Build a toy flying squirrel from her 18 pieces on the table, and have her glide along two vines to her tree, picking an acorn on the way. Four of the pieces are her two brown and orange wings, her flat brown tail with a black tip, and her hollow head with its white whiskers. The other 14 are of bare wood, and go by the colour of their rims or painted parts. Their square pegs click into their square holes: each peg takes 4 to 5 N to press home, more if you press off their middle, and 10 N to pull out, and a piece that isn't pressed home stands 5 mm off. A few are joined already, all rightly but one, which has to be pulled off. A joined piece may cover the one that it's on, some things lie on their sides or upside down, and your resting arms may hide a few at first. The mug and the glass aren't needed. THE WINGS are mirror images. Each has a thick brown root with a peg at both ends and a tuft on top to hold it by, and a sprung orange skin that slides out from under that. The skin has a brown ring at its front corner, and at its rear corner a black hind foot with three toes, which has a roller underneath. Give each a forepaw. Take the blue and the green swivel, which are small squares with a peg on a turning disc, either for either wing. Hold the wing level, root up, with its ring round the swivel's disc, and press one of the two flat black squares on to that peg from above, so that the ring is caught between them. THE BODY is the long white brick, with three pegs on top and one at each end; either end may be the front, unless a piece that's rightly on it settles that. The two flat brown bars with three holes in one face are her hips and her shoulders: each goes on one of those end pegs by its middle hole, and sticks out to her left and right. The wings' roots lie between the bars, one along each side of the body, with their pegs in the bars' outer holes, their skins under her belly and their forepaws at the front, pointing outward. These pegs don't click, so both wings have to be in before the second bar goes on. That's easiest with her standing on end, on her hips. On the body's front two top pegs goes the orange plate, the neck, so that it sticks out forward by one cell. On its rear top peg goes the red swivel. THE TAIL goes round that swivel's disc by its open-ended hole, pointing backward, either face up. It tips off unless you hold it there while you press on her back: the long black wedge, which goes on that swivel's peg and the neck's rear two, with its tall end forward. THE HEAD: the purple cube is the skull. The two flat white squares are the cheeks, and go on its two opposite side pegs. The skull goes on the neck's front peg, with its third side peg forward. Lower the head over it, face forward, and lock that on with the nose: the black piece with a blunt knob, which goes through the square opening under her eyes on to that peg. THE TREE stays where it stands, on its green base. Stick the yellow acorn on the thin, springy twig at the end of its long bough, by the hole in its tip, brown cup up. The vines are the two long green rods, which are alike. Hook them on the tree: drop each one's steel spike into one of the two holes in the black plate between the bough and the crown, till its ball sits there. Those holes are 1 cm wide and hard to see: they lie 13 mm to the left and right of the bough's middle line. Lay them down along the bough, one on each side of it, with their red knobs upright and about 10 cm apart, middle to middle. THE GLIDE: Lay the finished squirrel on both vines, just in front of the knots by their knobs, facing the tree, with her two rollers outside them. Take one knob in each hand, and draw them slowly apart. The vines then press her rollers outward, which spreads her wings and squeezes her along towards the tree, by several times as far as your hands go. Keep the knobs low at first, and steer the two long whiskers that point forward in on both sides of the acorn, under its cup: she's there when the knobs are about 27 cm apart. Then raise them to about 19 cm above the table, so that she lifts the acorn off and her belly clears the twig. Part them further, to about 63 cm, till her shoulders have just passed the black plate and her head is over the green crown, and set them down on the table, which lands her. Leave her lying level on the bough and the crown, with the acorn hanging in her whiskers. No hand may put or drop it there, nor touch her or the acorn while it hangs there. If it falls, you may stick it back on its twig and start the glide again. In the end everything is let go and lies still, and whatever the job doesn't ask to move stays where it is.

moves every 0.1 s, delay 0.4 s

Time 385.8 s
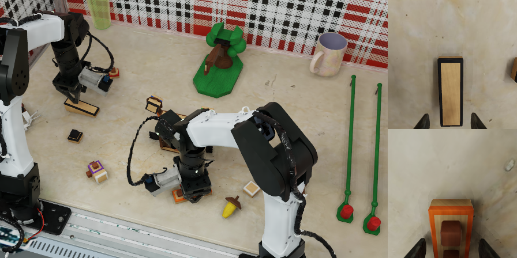C550 R499735397498600500470499595053 L420723467500600501471501404044

R500499500501499500470 L508453477502493497500
R500492499501499499470 L525461464504481490500
R500485499501499500470 L541474454505471484500
R501468499 L555490446504463479500
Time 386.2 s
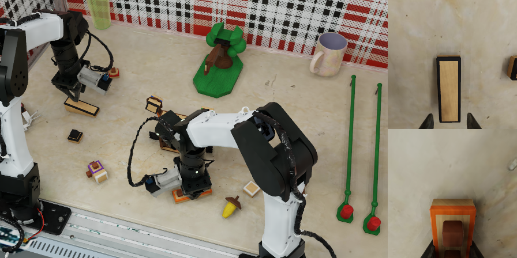C550 R500735397499600500469499595030 L420720466500600502471502404036

R501451500 L560498449504457477500
R515441509504515504490 L562498458507452475500
R532442516507529506490 L562496463508449474500
R552450518507544507490 L562493466509447473500
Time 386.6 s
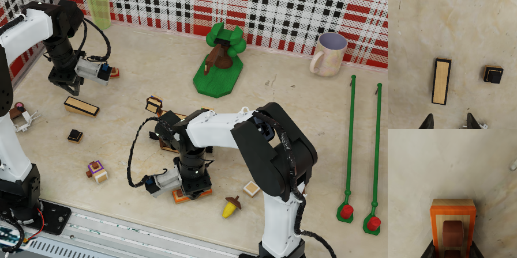C550 R500735397500600500468500595030 L426706455508599511487512402036

R559456521507552508490 L560492471510445473500
R558460521508555509490 L558491473511442473500
R557463521508557510490 L557491474511440472500
R553464520508555511490 L557490474513438471500
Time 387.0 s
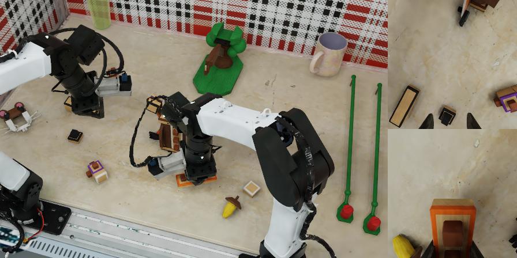C550 R505720401495600505482494598030 L445704435523595522524517404036

R549464522509552511490 L558489473514436470500
R529471517508536509490 L562486484515442471500
R512478511507521506490 L565482494515448472500
R500485506505510504490 L546492512513461478500
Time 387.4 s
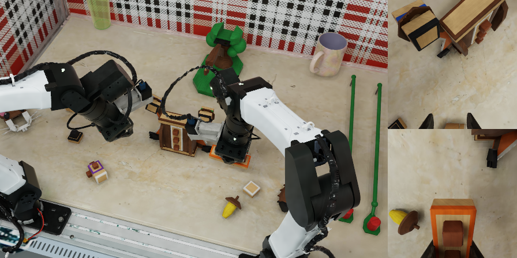C550 R525709408494599516537487592030 L463702420529588538560514422036

R498486504504505504490 L521504526510474486500
R498486505505504503490 L503508530509484492500
R498486506505503503490 L503510524508490495500
R498486506505503503490 L504511515507494498500
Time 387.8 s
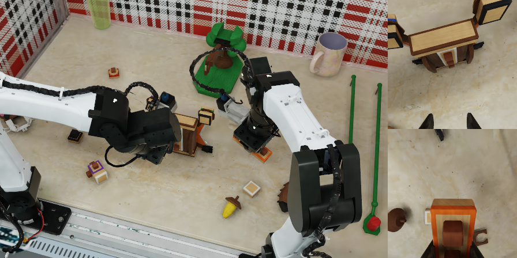C550 R535704411496598521567487573030 L484701409524579556589505455036

R498486506505502503490 L504509510506496499500
R498486506506502503490 L503507509506497500500
R498486507506502503490 L501506508506497500500
R497486507506502503490 L500506508506497501500
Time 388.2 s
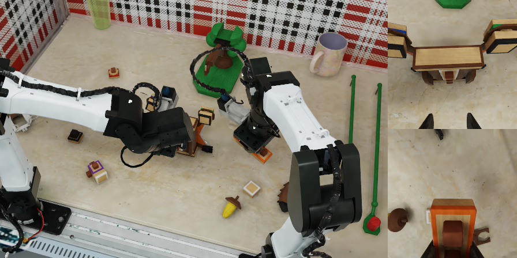C550 R536704411496598521568487572030 L486702415522575562595498469036

R498486507506502503490 L500507508506497501500
R498486507506502503490 L500507508506497501500
R498486507506502503490 L500507508506497501500
R498486507506502503490 L499507508506497501500
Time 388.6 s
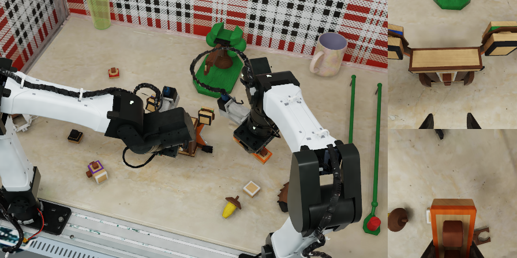C550 R536704411496598521568488572030 L487702416522575563595497470036

R498486507506502503490 L499507508506497501500
R497487506505502503490 L499506508505497501500
R497490505504501502490 L500506508505497501500
R498495503 L500505508506497501500
R499499502 L500505507506497501500
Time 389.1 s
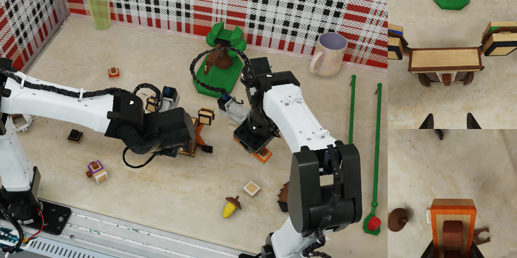C550 R535704411496598522568487572030 L487702416522575563595497470036

L500505507506497501500
R499499502 L500505507506497501500
R499499502 L500505507505497501500
L500505507505497501500
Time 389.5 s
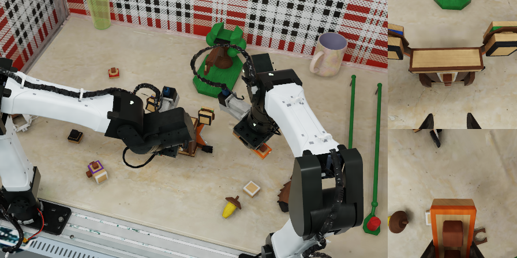C550 R535701412495597525569486571030 L487703416522575563595497470036

L500505506505498501500
L500505505504498501500
L500505505504498501500
L500505505504498501500
L500505505504498501500
L500505505504498501500
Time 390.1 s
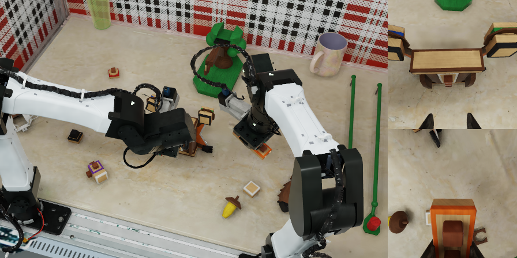C550 R535701412495597525569486570030 L487703416522574564595498470036

L500505505504498501500
L501507507504498501494
L501510509504498501494
L503514514503498500500
L504515518
L505512515
L506510513
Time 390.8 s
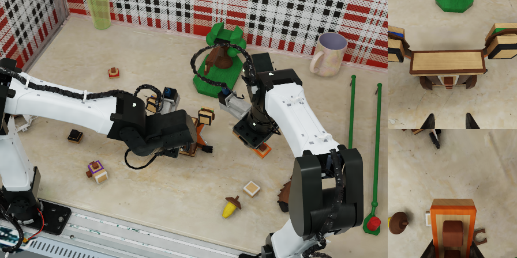C550 R535701412494597526570486570031 L487704417521573565596499471032

L508508510
L507509510
L505509507
L504508506
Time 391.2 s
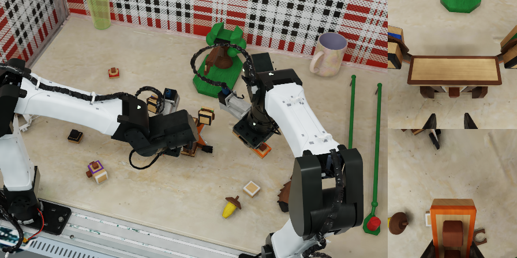C550 R535701413494596526570486570031 L488708422518572567597499474030

L504507505
L504508506
L504508505
L504508504
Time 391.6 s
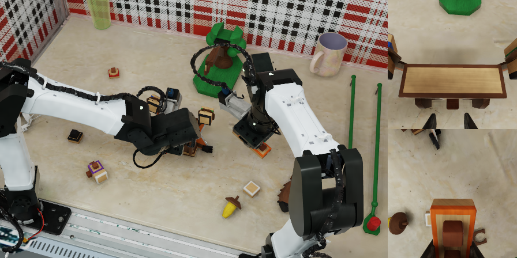C550 R535701413494596526570486570031 L489711425519571568597499474030

L504507503
L504506501
L503505500
L502505499
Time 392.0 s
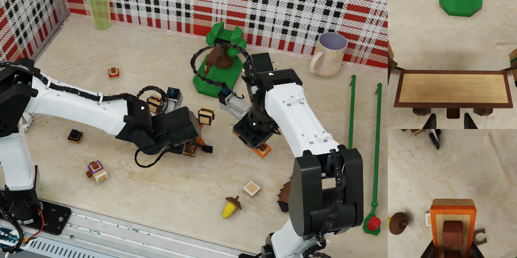C550 R535701413494596526570486570031 L489712427519571568597499474030

L502504499
L502505499
L502504498
L502504498
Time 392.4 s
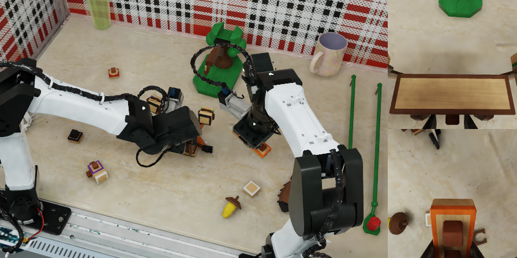C550 R535701413494596526570486570031 L490713428519570569597499474030

L502504498
L502504498
L502504498
L502504498
L501503499
L501502499
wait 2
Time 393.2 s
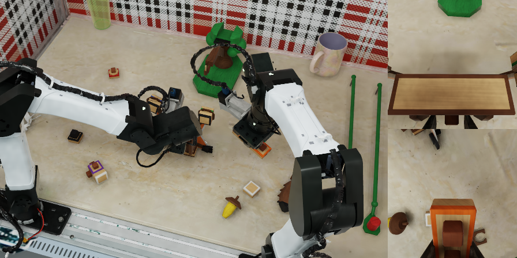C550 R535701413494596526570486570031 L490713428519571568596499474030

hold
L500500500500500500470
L500500500500500500470
L500500500500500500488
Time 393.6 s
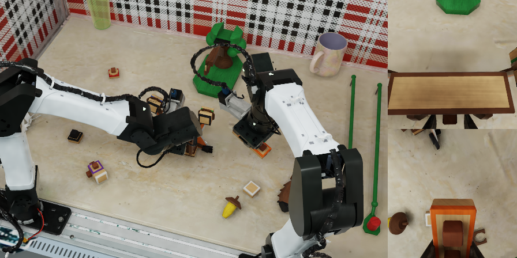C550 R535701413494596526570486570031 L490714427520571567596499473030

L500500500500500500488
L500500500500500500488
hold
hold
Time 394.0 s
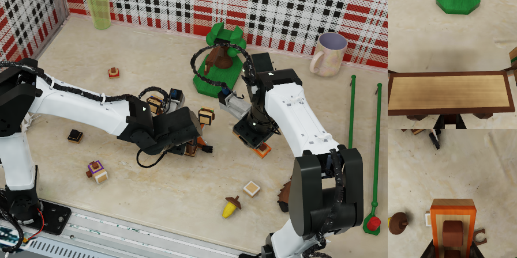C550 R535701413494596526570486570031 L490714427520571567596499473013

L500496501
L500491501
L501478502501499498490
L501466503502499497490
L499454502497496495490
L497443503493493491490
L492437501481486485490
L484437498471481481490
L478444494461477480490
L475453488454475481490
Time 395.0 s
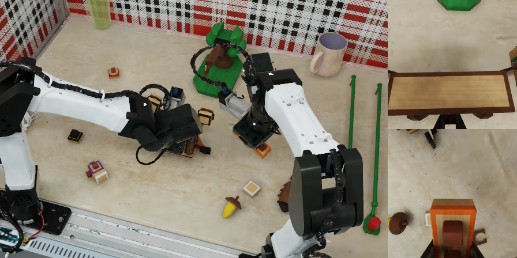C550 R535701413494596526570486570031 L490711427517575564596501473013

L482468486449475481490
L491479484447475481490
L507496488445474481490
L522508492444474482490
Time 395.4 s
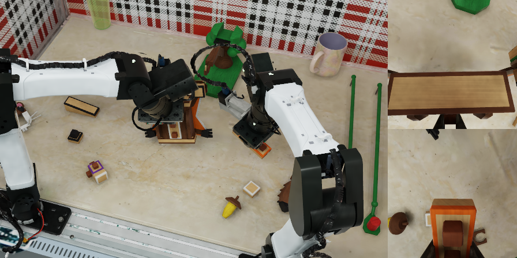C550 R535701413494596526570486570031 L487697429519588544598482494013

L536516497444474481490
L545517502445473479490
L548513503450473478490
L549508505455474477490
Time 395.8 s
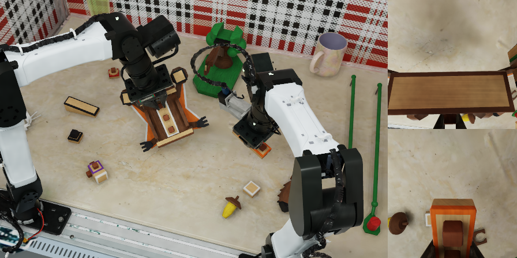C550 R535701413494596526570486570030 L482694432527596505590473534013

L541503501467482480490
L532501497476488483490
L521498492484494487490
L514494490488497490490
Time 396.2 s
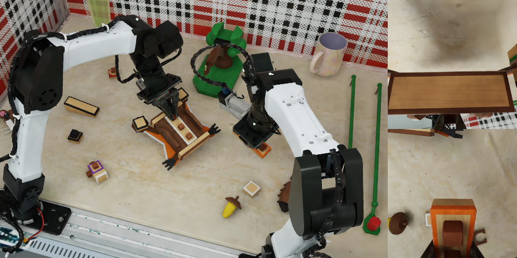C550 R535701413494596526570486570030 L490709436540586469572491569013

L511488492491498491490
L510484493492498492490
L509483492493499493490
L507483492492499494490
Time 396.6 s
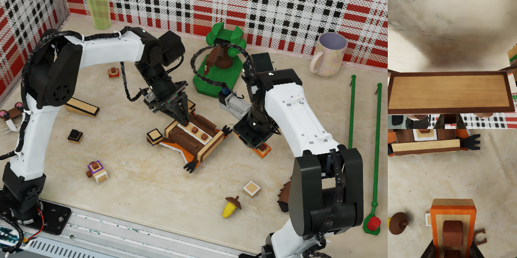C550 R535701413494596526570486570030 L497717438552575461562498578013

L507483491492499494490
L506483491492499494490
L506483491492499494490
L506483491492499494490
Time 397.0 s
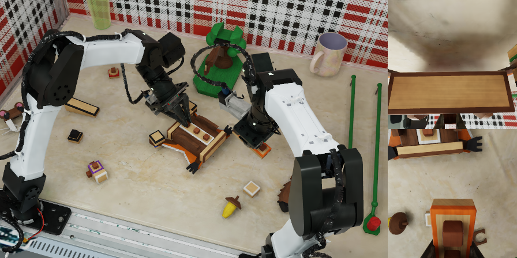C550 R535701413494596526570486570030 L498717438554574461562497579013

L506485490492500494490
L506487490492500494490
L507493491492500494490
L507498491493500494490
L507497491493500494490
L507497491493500495490
L507494492493500495490
L507494492494499495490
L506494492494499495490
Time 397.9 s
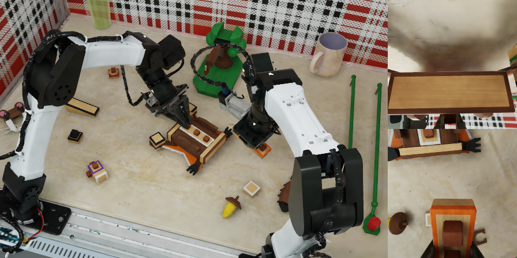C550 R535701413494596526570486570030 L498720438554574461561497579013

L504496492494499497490
L503498495496500498490
L503499496496500499490
L502500496497500499490
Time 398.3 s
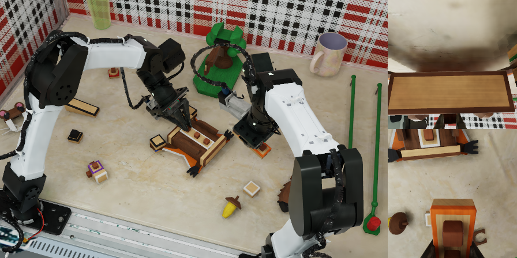C550 R535701413494596526570486570030 L498722438555573460561498579013

L502501496497499500490
L501500497
L501500497
L501500497
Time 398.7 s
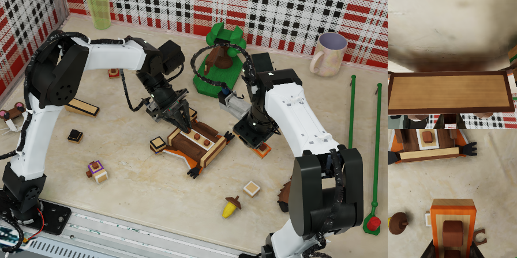C550 R535701413494596526570486570030 L498722437556572458561499579013

L501500497
L501500497
L501500497
L501500497
L501500497
L500499498
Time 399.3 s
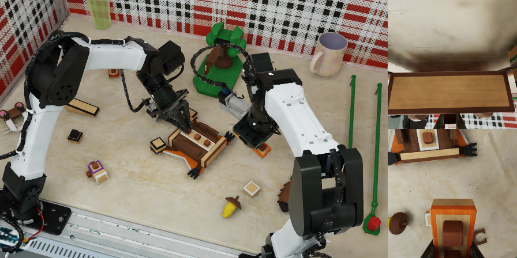C550 R535701413494596526570486570030 L498723437556572458561499579013

hold
hold
hold
L500499499499500500540
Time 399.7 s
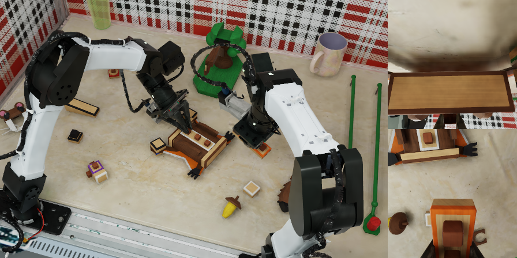C550 R535701413494596526570486570030 L498723437556571458560500580013

L500499499499500500540
L500499499499500500530
L500499498
L500499498
L499499498
L499499498
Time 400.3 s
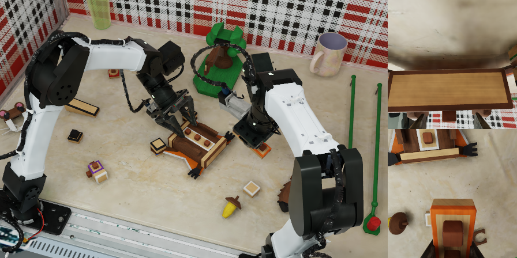C550 R535701413494596526570486570030 L499723437556571458560499580051

L496495501
L492490504
R487501509497499500490 L482481512501502502500
R473502518495498499490 L473471522504504503500
R457505528492497498490 L462470536512509506500
R451509530490497497490 L452478543517514511500
R451510529490498496490 L444492543520518517500
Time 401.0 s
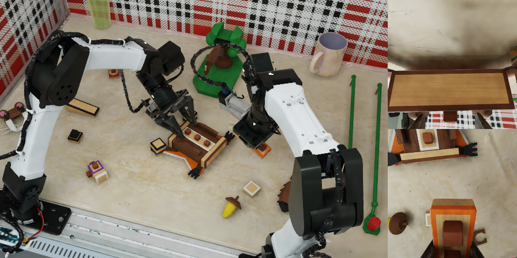C550 R535701413494597526570486570030 L498722437556572458560501580053

R453510528489499495490 L439502542521520521500
R454509526489499495490 L436506541522522522500
R455509525488498495490 L436504542523523522500
R463513517488499494490 L436502545524523522500
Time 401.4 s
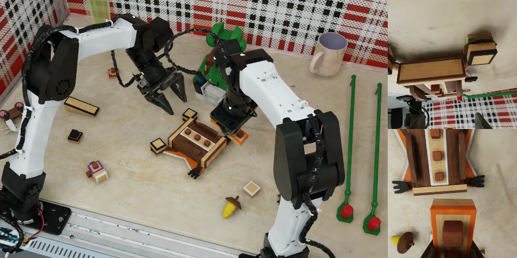C550 R520702424493598518565490576030 L490713451553578466563491577053

R470517510488499494490 L437501548524522522500
R485522498489500494490 L438500551525522522500
R496525492491500495490 L438500553525522522500
R503521488493501496490 L439499554525523522500
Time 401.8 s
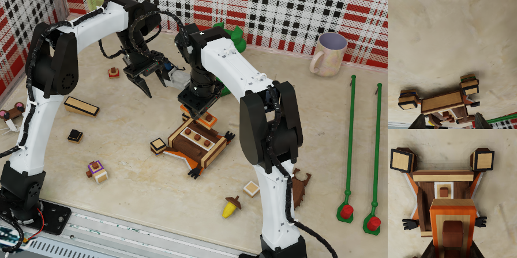C550 R502705438494599511561495579030 L475714466534592478576487563053

R504517489495501497490 L441497558527523521500
R503513491496501497490 L446498558526521520500
R502509493497501498490 L451500556525520519500
R501506494 L465505542519515514500
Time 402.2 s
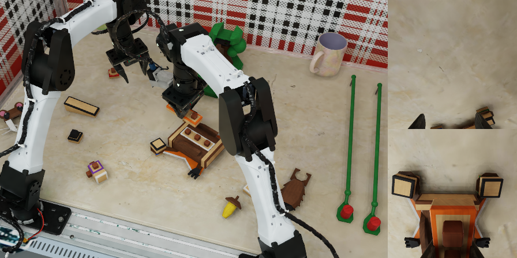C550 R495711441497600505560498580030 L458715481515599495588489546053

R502506493497500498490 L478509532514511510500
R502506493497500498490 L488506522510507507500
R502506493497500498490 L493502518508505505500
R502506493497500498490 L493499514506503504500
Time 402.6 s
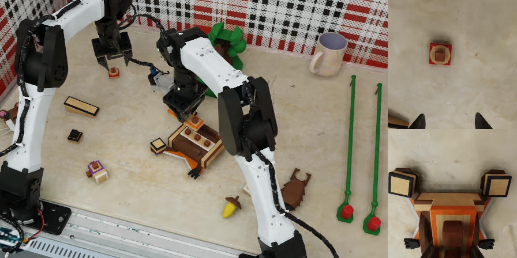C550 R495713441498600503560499580030 L443718495501599514596495529053

R502506492497500498490 L492499510505502504500
R502506492497500498490 L492500507503502505500
R502505493497500498490 L491500506503501505500
R501503494 L491498506503501505500
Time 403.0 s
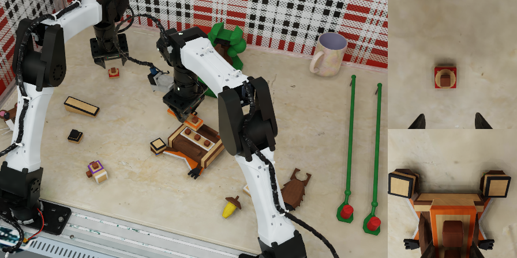C550 R495713441497600504560499580030 L441721500499598521597497522053

R501503494 L491498506503501504500
R501503494 L492498505503501504500
R501503494 L492498505502501504500
R501503494 L492497505502501504500
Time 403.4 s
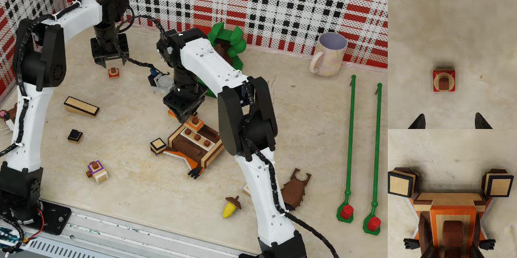C550 R495714440498600503560499580030 L441722501499598522598496522053

R501503494 L492497505503501504500
R501503494 L492497506503501504500
R502503495 L492497506503501504500
R502503495 L492496505503501504500
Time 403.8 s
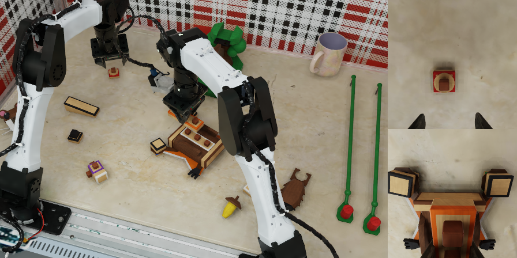C550 R495714440498600503560499580030 L441722501499598522598496522053

R502502497 L492496505503501504500
R502502498 L492496505502501504500
R502502498 L492496505502501504500
R502502498 L492496505502501504500
R502502498 L492496505503501504500
R501501498 L492496505503501504500
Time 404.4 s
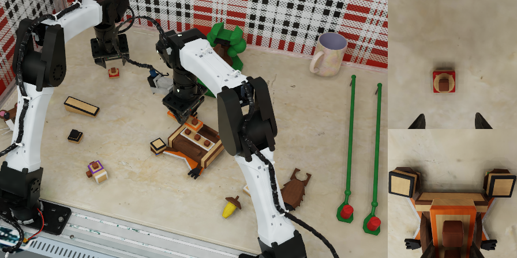C550 R495714440498600502560499580030 L441722501499598522598496522053

R501501498 L492496505502501504500
R502501499 L493496505502501503500
R501501499 L493497505502501503500
R501501499 L494496505502501503500
R501501498 L494496504502501503500
R501501499 L494496504502501503500
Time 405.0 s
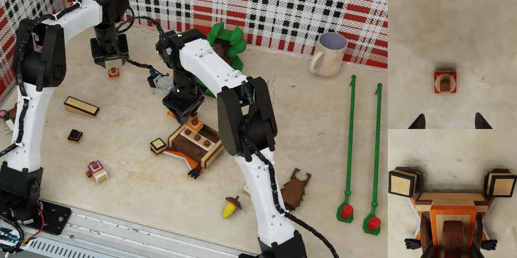C550 R495714440498600502560499580030 L441722501498597522598497521053

R502502498 L494497504502501503500
R502502498 L494497504502501503500
R502504497 L494497504502500503500
R502505498 L494496504502500503500
R502507498 L494496504502500503500
R502505499 L494496504502500503500
R501502502 L495496504502500503500
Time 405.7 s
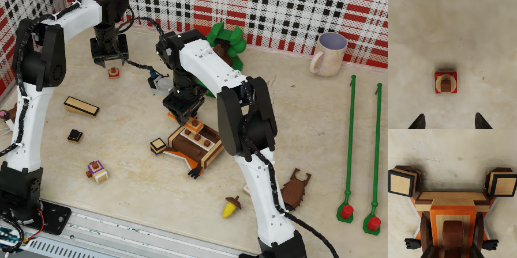C550 R495715439499600501560500580030 L440722501498597522598498521053

R500499503503500501490 L495496504502500503500
R500498504504500502490 L495497504
R501497503503500501490 L496497504
R501496502503500501490 L497497504
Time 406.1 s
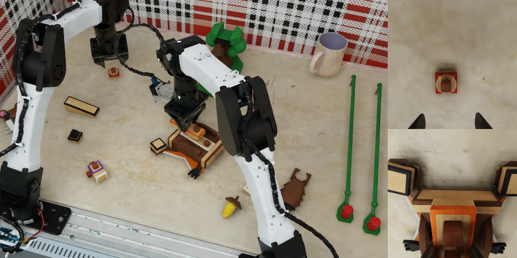C550 R496719437501600498560501580030 L440722501497597523598498521053

R501497501 L497497504
R502496501 L497497503
R502496500 L497496504
R502496500 L497496504
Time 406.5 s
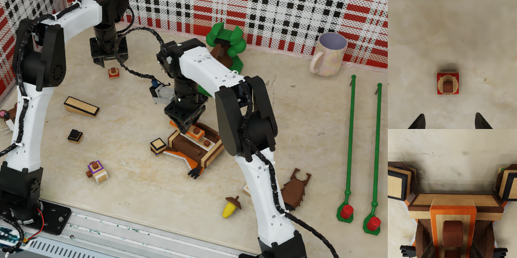C550 R496721438500600499560501580030 L440722501496597523598499521053

R502497500 L497496504
R502496500 L497496504
R502496500 L497496503
R502496500 L497496504
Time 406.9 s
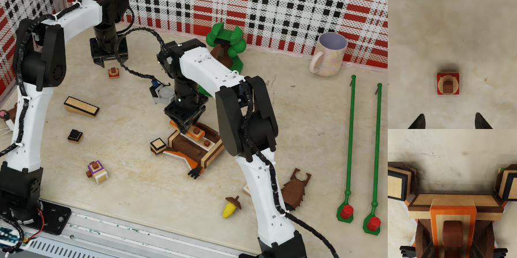C550 R496721438500600499560501580030 L440722501496597523598499521053

R502497500 L497496503
R502496500 L498496503
R502496500 L498497503
R502496500 L498497503
R502497500 L498497502
R502496500 L498497502
R502497500 L498497502
R502496500 L498497502
R502497500 L498497502
R502496501 L498497502
R502497501 L498497502
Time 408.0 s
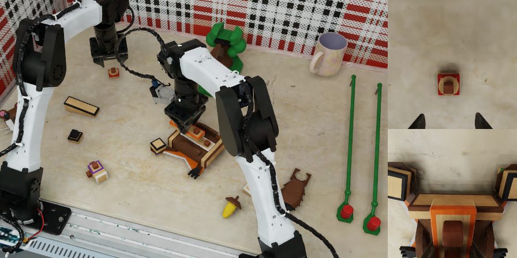C550 R496721438500600500560500580030 L440722501496597523598499521053

R502496501 L498497502
R501497501 L499498502
R501496501
R501496501
